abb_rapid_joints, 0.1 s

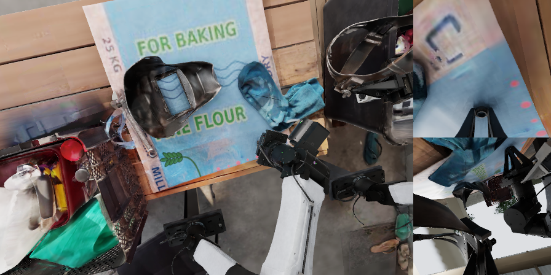R joints -4 116 90 -72 -72 104, 373 -175 181, 3 95 -30, -92 14 36, 10. L joints -48 117 82 -55 0 70, 251 28 25, 1 0 -100, -88 47 -1, 17. Camera 432 235 623, -19 -6 -98, -23 -97 10
T_ROB_R: MoveAbsJ [-3.9,115.6,89.5,-72.0,-72.1,103.7], vmax, fine, tool0;
T_ROB_R: g_MoveTo 9.8;
T_ROB_L: MoveAbsJ [-48.4,116.9,82.3,-55.0,-0.1,69.5], vmax, fine, tool0;
T_ROB_L: g_MoveTo 16.5;

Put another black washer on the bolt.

T_ROB_R: g_MoveTo 0.0;
T_ROB_L: MoveAbsJ [-48.7,114.8,86.2,-60.3,-0.4,69.3], vmax, fine, tool0;
T_ROB_L: g_MoveTo 13.6;
